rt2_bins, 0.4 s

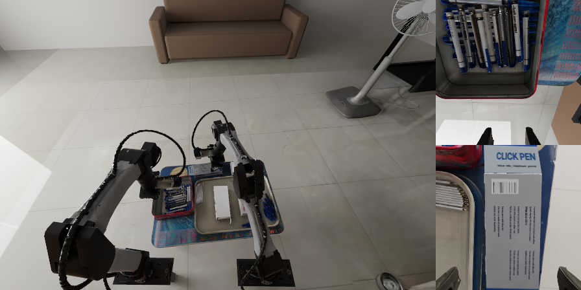R 450 -12 83, -7 34 -94, 98 20 0, 86. L 242 203 162, -1 0 -100, -99 -17 1, 30. Camera -53 -47 824, 64 0 -76, 1 -100 1

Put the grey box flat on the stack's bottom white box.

0 130 139 101 128 131 125 19 128 128 128 128 128 128 172
